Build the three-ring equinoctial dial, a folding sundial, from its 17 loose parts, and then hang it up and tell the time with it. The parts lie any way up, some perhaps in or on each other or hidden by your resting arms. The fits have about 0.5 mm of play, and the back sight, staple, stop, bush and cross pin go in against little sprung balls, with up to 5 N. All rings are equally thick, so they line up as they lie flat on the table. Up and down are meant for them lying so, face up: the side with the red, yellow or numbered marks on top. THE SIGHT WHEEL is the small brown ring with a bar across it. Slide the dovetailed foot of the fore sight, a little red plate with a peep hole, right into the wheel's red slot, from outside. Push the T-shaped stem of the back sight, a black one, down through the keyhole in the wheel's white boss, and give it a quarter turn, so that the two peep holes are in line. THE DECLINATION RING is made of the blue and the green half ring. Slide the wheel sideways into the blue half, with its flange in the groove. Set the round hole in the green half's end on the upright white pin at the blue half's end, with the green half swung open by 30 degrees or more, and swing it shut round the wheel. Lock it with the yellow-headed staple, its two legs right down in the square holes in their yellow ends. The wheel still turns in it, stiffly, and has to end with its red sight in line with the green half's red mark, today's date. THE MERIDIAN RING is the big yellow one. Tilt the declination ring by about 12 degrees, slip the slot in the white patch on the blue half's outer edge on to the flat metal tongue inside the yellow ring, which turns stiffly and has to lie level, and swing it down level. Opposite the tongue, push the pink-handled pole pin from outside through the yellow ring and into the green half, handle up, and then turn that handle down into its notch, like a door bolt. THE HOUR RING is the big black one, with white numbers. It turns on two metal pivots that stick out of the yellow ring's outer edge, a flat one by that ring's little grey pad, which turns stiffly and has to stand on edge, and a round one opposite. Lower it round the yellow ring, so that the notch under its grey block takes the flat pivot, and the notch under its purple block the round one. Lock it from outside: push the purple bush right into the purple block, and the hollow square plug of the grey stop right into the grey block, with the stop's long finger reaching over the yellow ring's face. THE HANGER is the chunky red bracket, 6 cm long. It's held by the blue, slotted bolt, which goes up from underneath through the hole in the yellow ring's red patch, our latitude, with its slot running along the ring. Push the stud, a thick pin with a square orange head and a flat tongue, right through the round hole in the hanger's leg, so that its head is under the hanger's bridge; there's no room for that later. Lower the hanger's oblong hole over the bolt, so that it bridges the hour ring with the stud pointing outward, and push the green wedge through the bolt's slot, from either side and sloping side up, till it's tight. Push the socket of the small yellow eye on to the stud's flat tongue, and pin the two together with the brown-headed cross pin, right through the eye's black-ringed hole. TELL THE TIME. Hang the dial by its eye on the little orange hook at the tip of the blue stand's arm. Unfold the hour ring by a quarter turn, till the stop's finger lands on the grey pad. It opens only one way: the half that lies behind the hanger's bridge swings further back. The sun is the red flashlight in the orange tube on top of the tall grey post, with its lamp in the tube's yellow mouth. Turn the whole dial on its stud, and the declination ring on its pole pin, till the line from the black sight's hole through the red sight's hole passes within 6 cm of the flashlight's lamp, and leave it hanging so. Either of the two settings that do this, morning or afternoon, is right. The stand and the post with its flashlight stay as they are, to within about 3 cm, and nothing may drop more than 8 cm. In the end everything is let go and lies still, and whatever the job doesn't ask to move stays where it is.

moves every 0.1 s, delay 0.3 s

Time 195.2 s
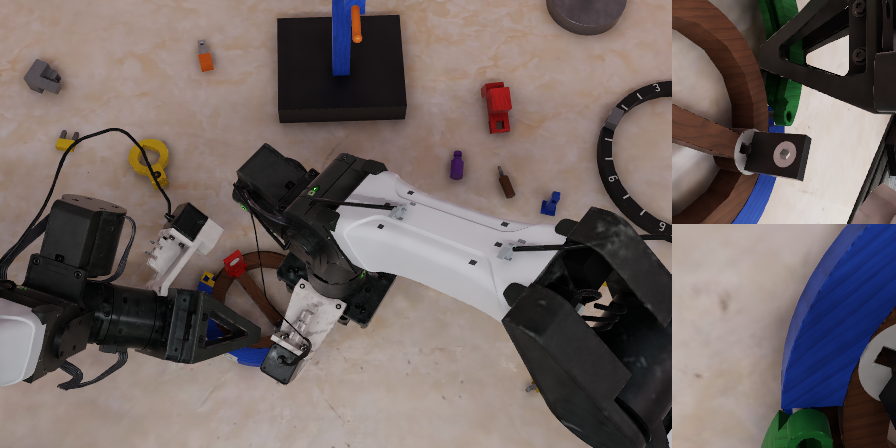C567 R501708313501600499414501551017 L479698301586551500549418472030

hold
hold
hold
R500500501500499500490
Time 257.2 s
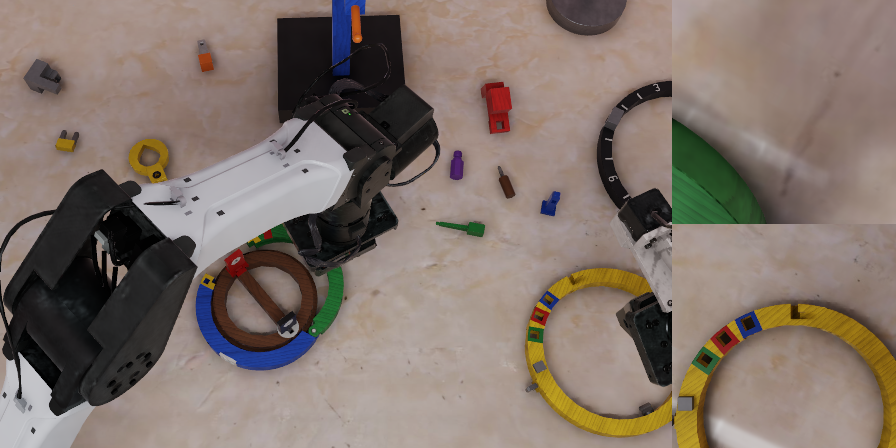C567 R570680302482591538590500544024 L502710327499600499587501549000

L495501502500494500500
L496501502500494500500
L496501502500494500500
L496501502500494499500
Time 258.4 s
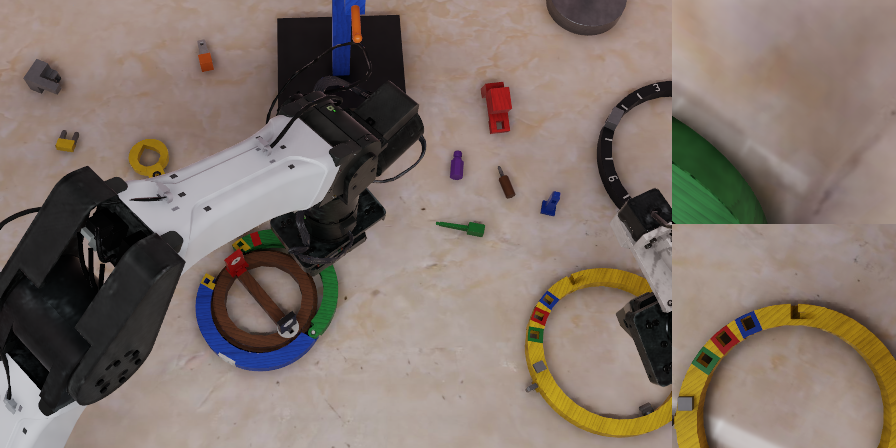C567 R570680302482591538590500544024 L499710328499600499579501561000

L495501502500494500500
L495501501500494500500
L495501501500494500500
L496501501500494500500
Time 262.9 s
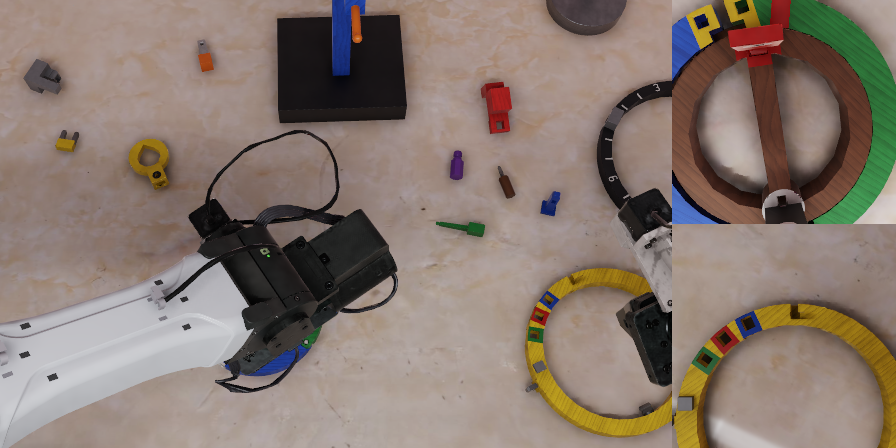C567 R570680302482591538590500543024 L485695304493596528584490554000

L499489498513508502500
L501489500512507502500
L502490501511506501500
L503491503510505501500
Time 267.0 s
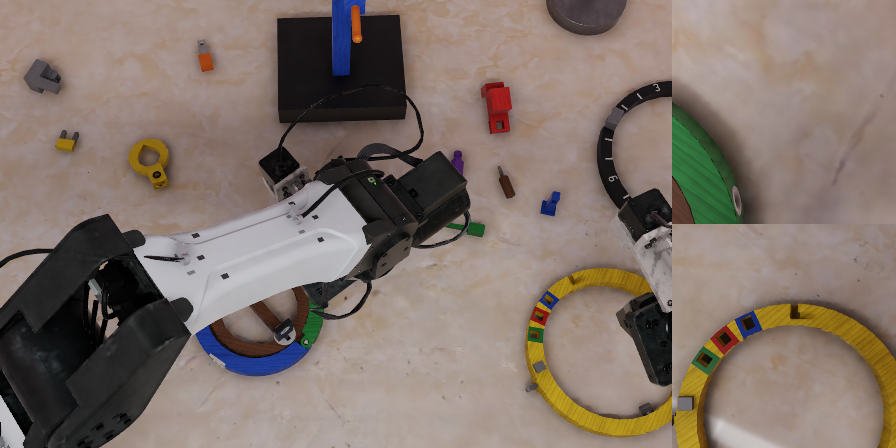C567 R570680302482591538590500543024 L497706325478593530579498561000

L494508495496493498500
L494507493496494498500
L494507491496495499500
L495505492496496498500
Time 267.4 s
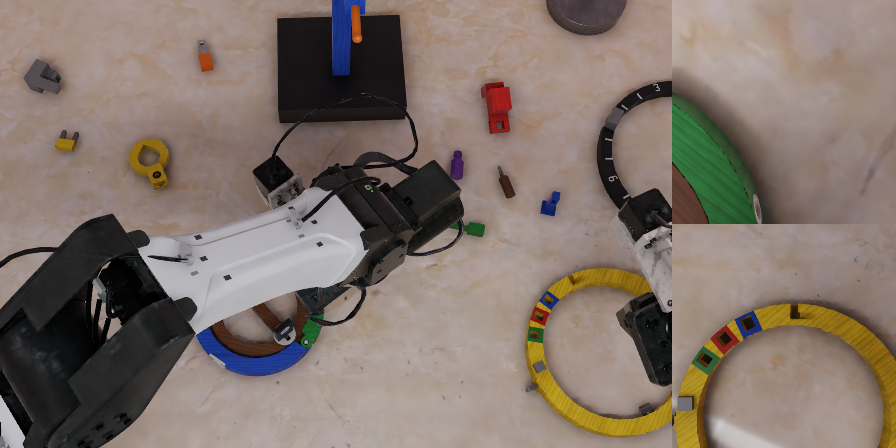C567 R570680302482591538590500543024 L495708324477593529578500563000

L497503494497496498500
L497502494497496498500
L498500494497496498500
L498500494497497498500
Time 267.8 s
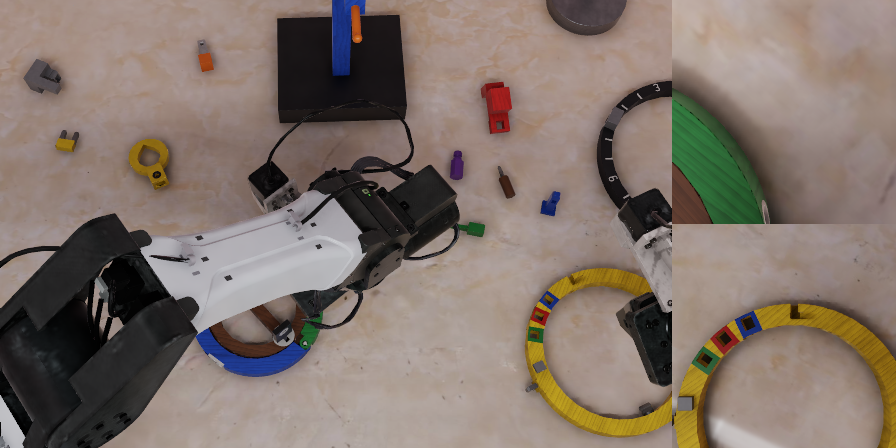C567 R570680302482591538590500543024 L494710323476593528577500564000

L498500494497497498500
L498500495497497499500
L498500497497498499500
L498500498
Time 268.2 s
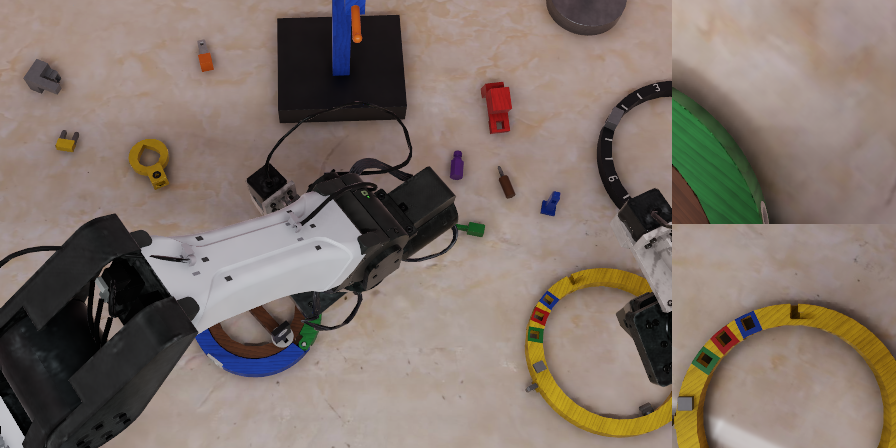C567 R570680302482591538590500543024 L494710323476593528576500565000

L498499499
L498499500
hold
hold
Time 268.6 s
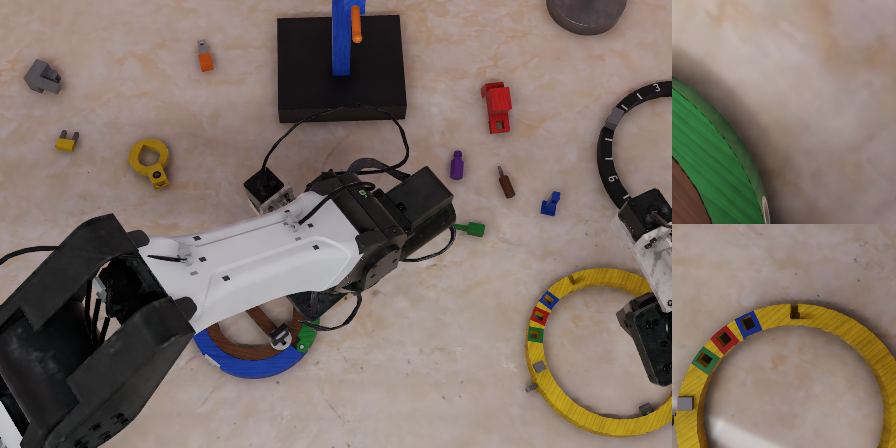C567 R570680302482591538590500543024 L494710322477594525575500566000

L500498502
L501498502
L502499502
L502499502
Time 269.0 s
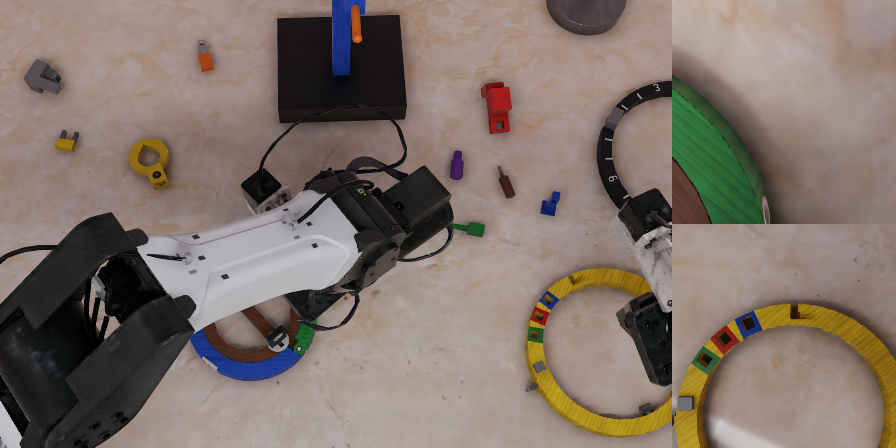C567 R570680302482591538590500543024 L493710321476594524574502567000

L502499502
L501489502
L501479502
L499468497504503499500
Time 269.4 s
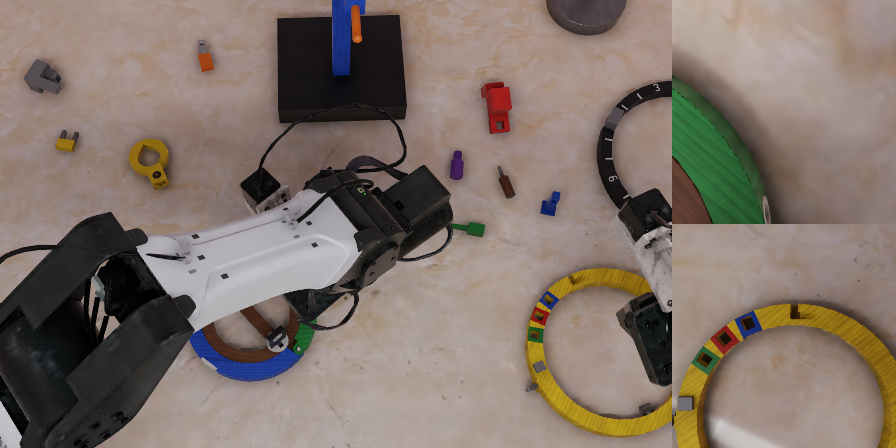C567 R570680302482591538590500543024 L493710321476594524574502567000

L498462491506506499500
L491468478508510500500
L484480466509514502500
L486493468508514503500
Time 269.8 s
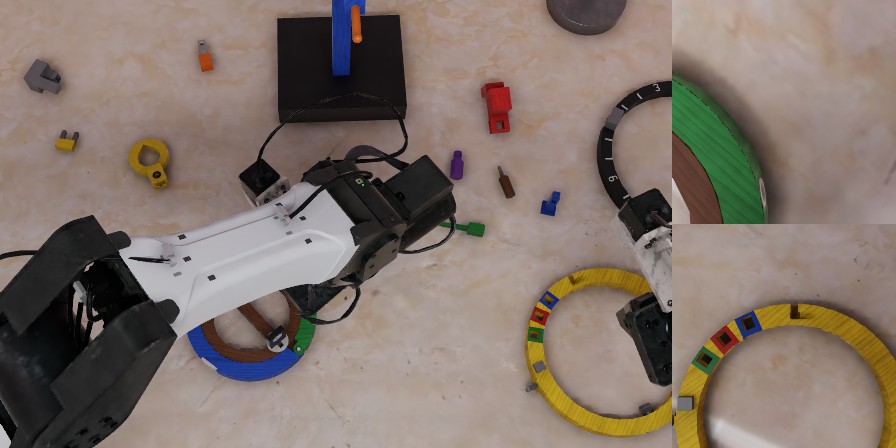C567 R570680302482591538590500543024 L493704322479594526574499567000

L490495471509514502500
L493494475511514500500
L490494475511513501500
L493493477511513500500
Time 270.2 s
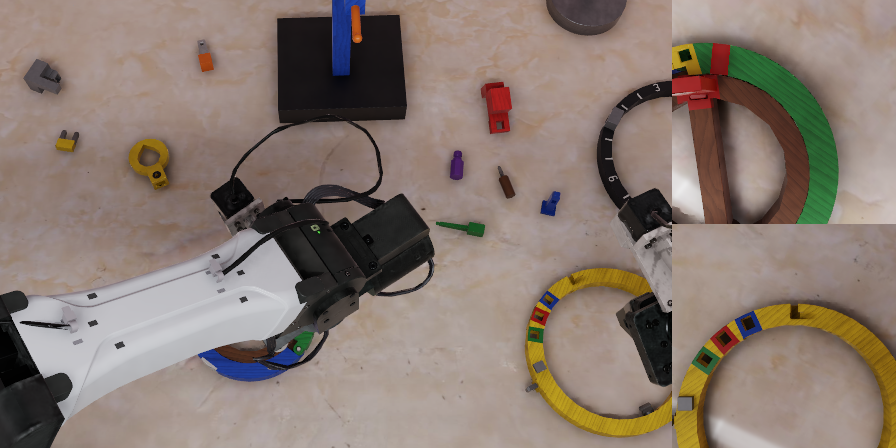C567 R570680302482591538590500543024 L488695311482593533581494558000

L496494483510511500500
L495497486509509500500
L496499488507508501500
L497500491507507501500
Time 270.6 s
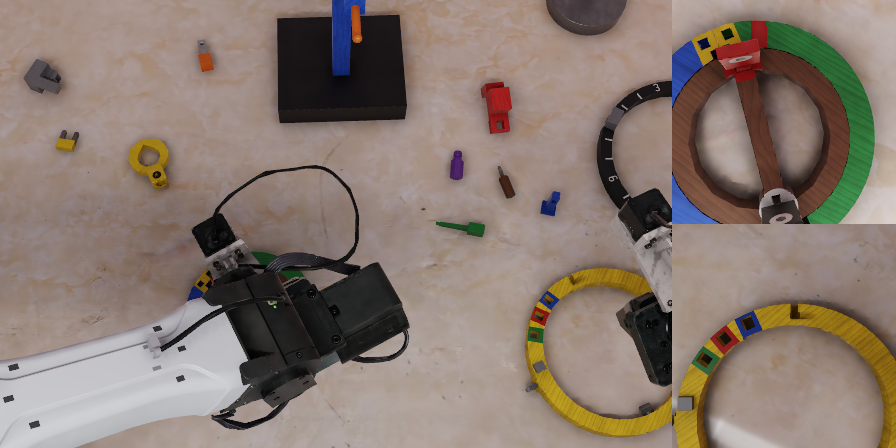C567 R570680302482591538590500543024 L484692302488590542587489547000

L498501494506506501500
L498502495505505501500
L499501495505505501500
L499501494505505501500
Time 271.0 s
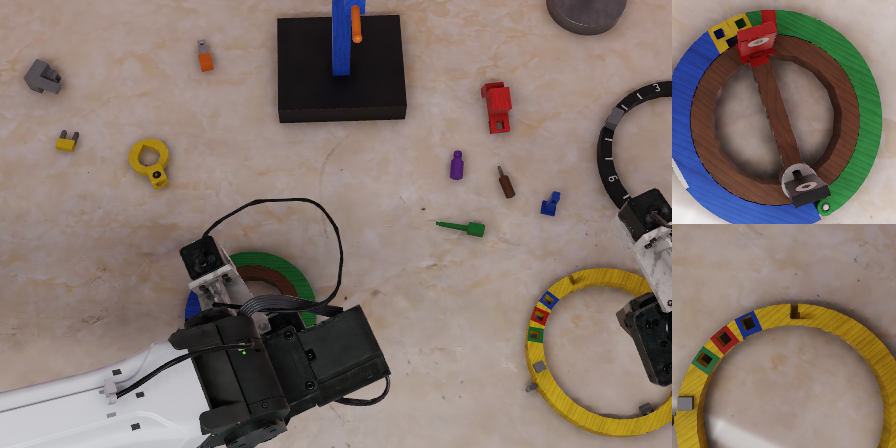C567 R570680302482591538590500543024 L482690297492588547590486541000

L498501493505505501500
L498502494505505502500
L499503497504504502500
L500504500504503502500
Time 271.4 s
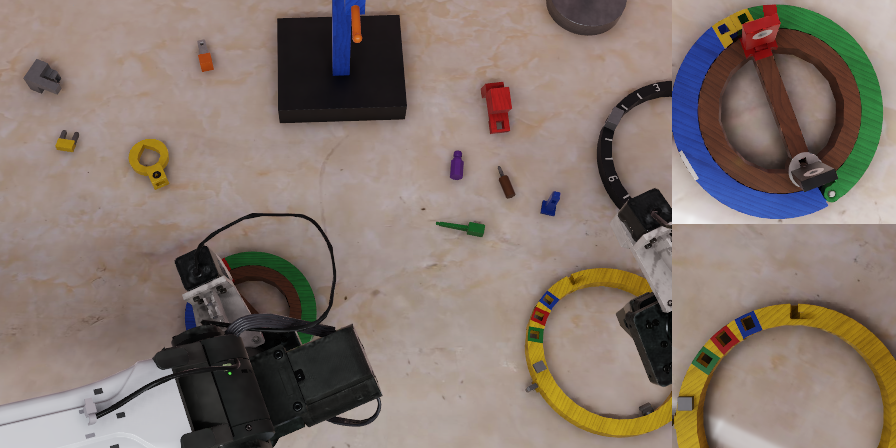C567 R570680302482591538590500543024 L482689295495587549591485538000

L499505501503502502500
L499505501503502502500
L500504501503502501500
L500503501503502501500
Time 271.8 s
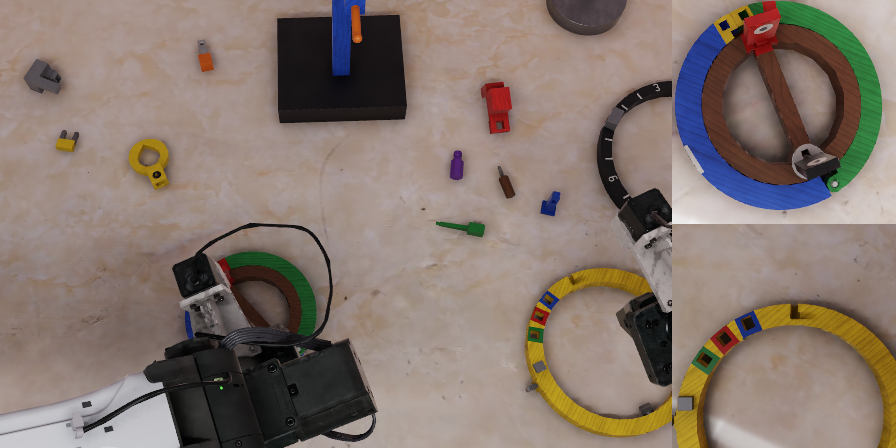C567 R570680302482591538590500543024 L481688294496587550592484535000

L501501501
hold
hold
hold
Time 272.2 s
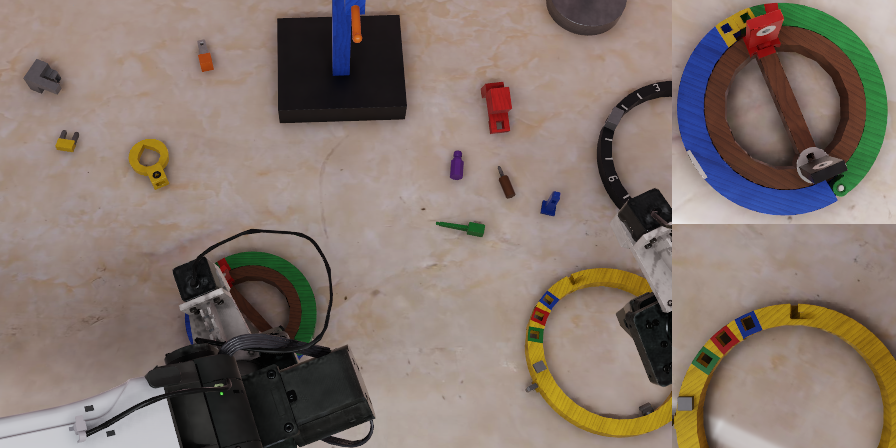C567 R570680302482591538590500543024 L481689294495585552593485534000

hold
hold
R495499509501498496500 L494503506497503499534
R491498518502496493500 L489505513496506497534
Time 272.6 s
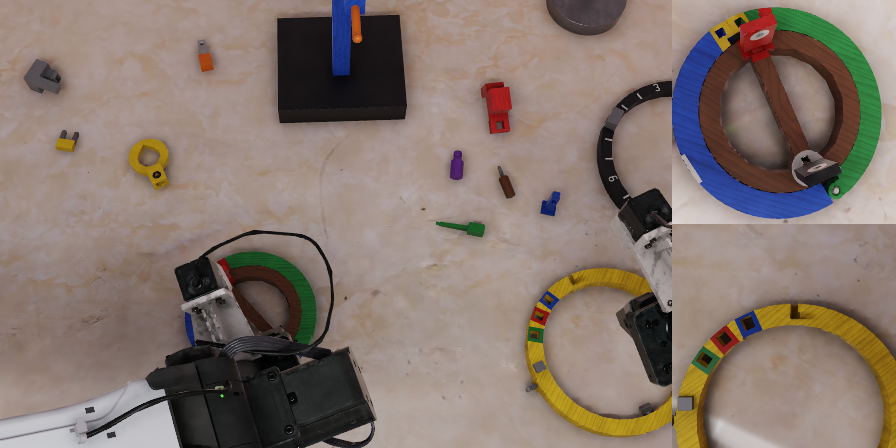C567 R570680302482591538590500543024 L481689294496585553593484533000

R483497527503493490500 L479506521495508495522
R480494534505492489500 L476505525495509493500
R479492536507493489500 L479505525495510492500
R475492535508493489500 L482504525498512491500
R471492535509493489500 L484504526500514491500
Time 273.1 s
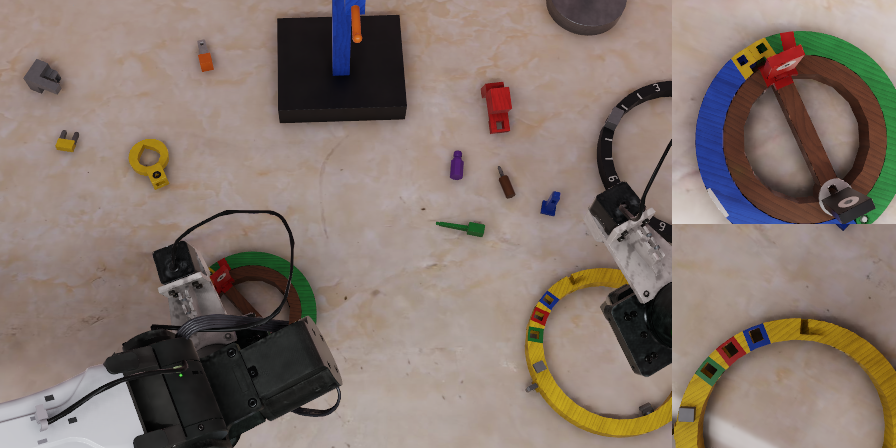C567 R565682306484592535586495551024 L474691299497586551594484531034

R467494534509493489500 L482504528502515491500
R479494526508497492500 L494500521502513492500
R477494524509497493500 L495499522505514492500
R472495522509496493500 L493498525508514492500
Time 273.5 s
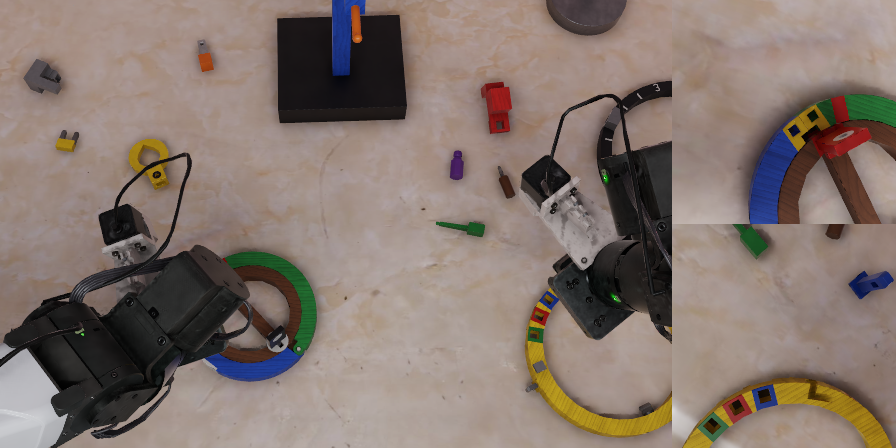C567 R556682314490593536577485562024 L462693307504587549594480528034

R461496523509493492500 L482499531511513492500
R470497520508496495500 L490496526510511493500
R471496518509497495500 L493493528512513494500
R467496516510497495500 L490492531515513495500
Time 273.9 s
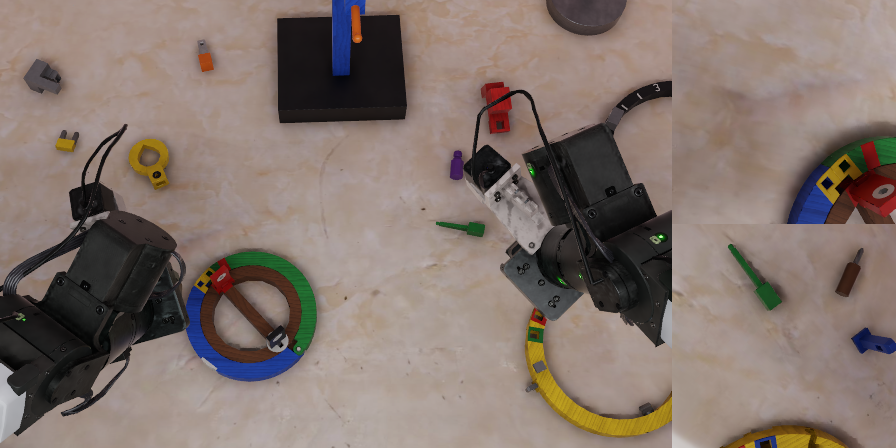C567 R547682319494592540570475567024 L455695313510585551595476521034

R457498516510494494500 L480494534517512496500
R467498513508496496500 L488494527515511497500
R469498511509498497500 L492492528516512499500
R466498509510497497500 L492491529517512500500
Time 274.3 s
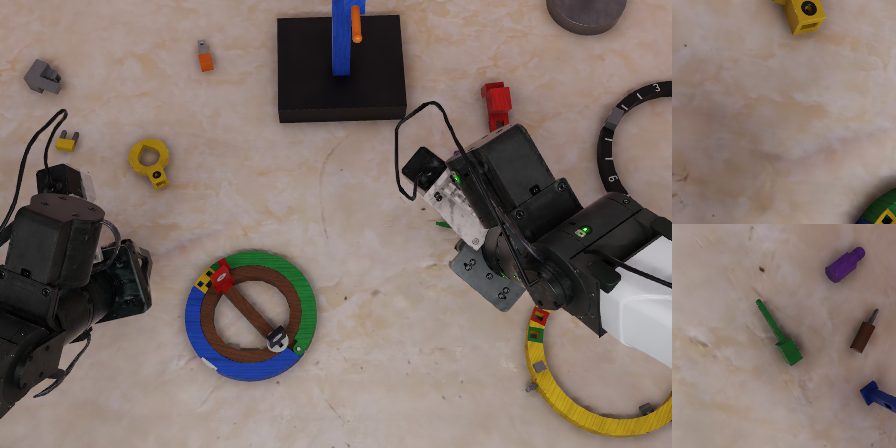C567 R536683322496590544562467571024 L446696320515581557595473513034

R457500508511495497500 L483493532519511501500
R466500507509497498500 L489492526516509500500
R468499506509498498500 L491490526517510502500
R465498504510498498500 L491487528519510503500
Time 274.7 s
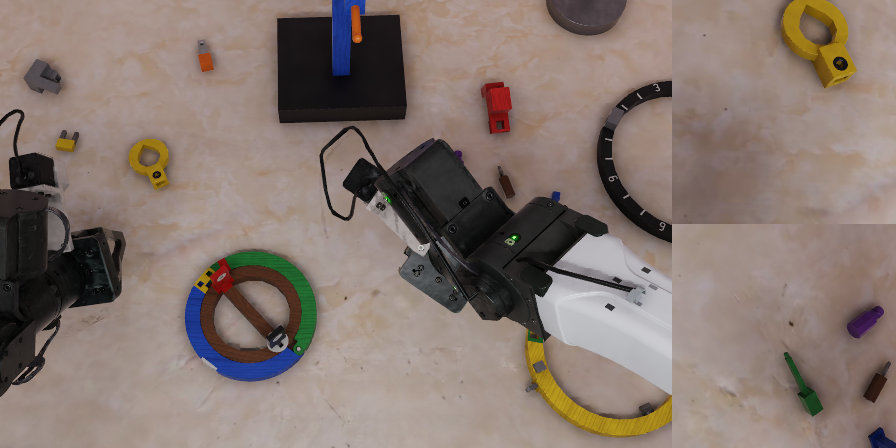C567 R525685323497587549555460574024 L439698326516575565597474505034

R456500501511496498500 L483490529519509504500
R466501500509497499500 L489490524516508503500
R468502499509498499500 L491487524517508504500
R466501497510498500500 L491486525518509506500
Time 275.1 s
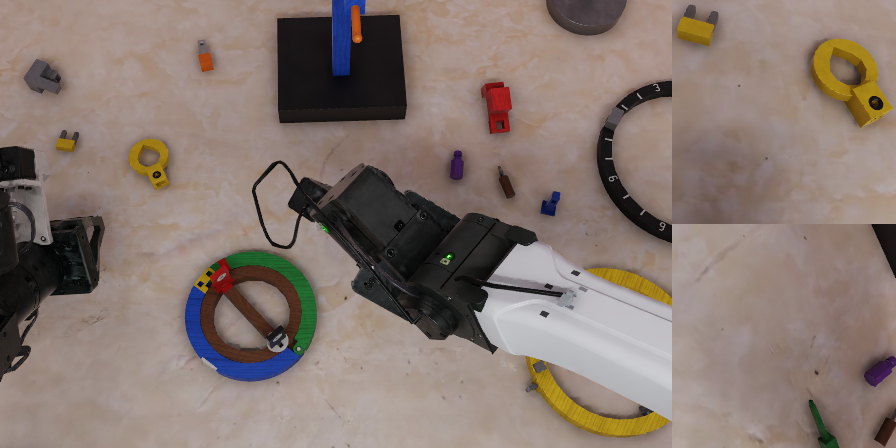C567 R514687323496584554548454575024 L433699331516568571598479499034

R458502495511497499500 L486490525519508507500
R466502495509497500500 L490490521516507505500
R469502494509498500500 L491488520516507505500
R469502492509498501500 L491486521516507506500
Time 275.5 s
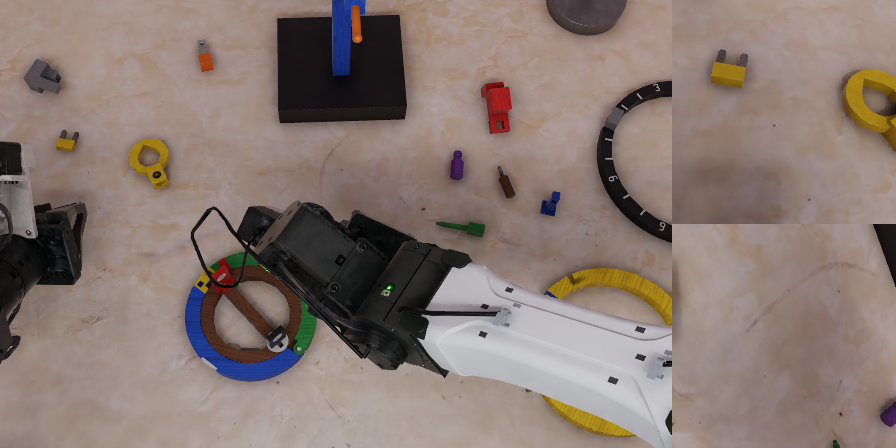C567 R503689320494581559542448575024 L427700336514562577599485494034

R462504489510497501500 L487490521516506506500
R468503490509497501500 L491491517513506504500
R472503490508498501500 L495489515512506503500
R475501492508499501500 L498487513511506502500
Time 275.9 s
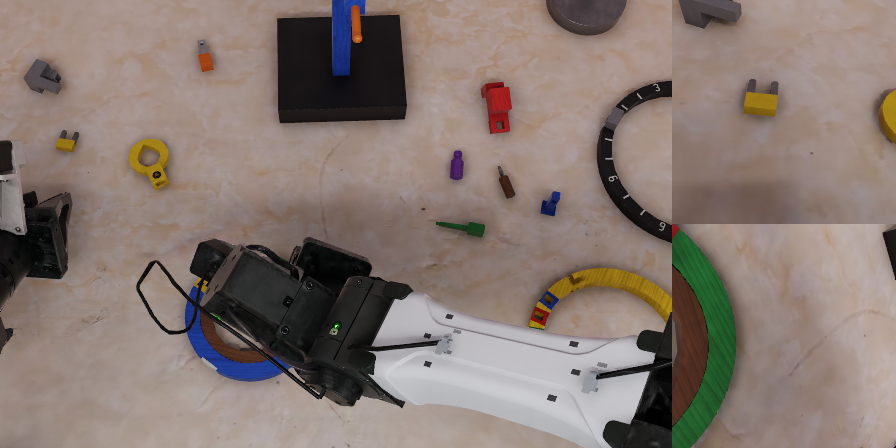C567 R495691317492578563537444574024 L423701339512556582599492491034

R474502492508499501500 L498489512510505502500
R476503490507499501500 L498492510508504501500
R481503492507500501500 L499492510508504500500
R487501497506501501500 L500492509507504500500
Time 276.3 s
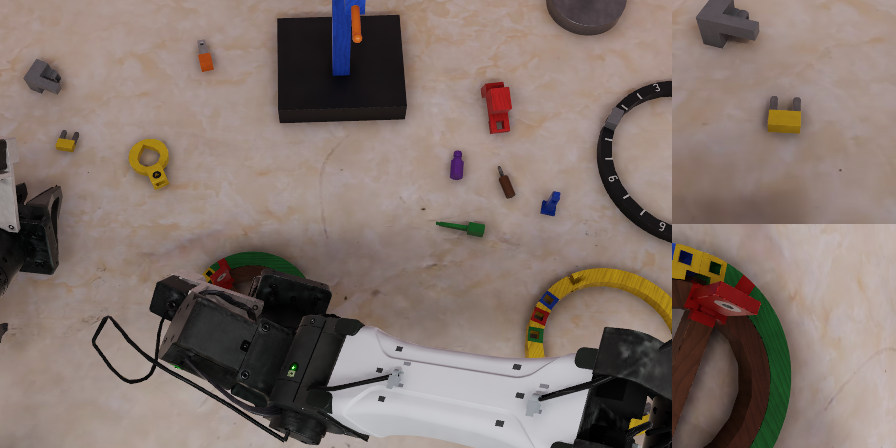C567 R484693311488574566531439573024 L419702342511552585599498489034

R488500499505501502500 L501492508506504499500
R489500499505501501500 L502491507506504499500
R487500498505501501500 L502491507506504498500
R487501497504500501500 L502491507506504498500
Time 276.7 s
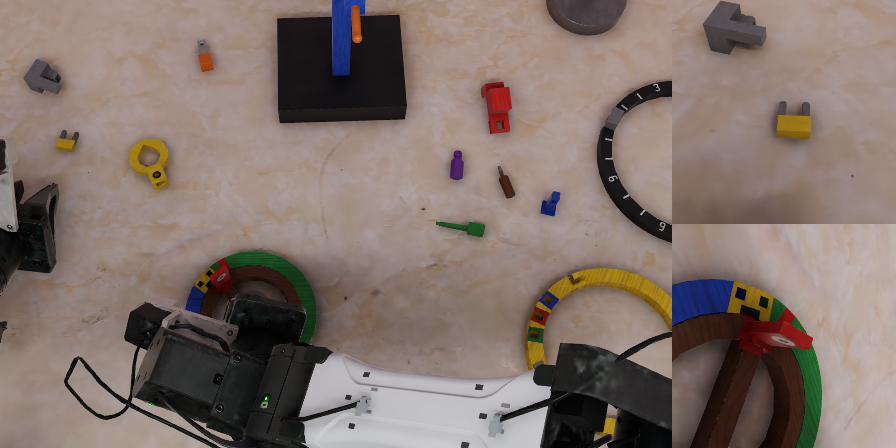C567 R479695307486572568528437572024 L418702343510550586599500488034

R488502497504500501500 L502492506505504498500
R489502498504501501500 L502493505504503499500
R491501499504501501500 L502494505503503499500
R492500500504501501500 L501496504
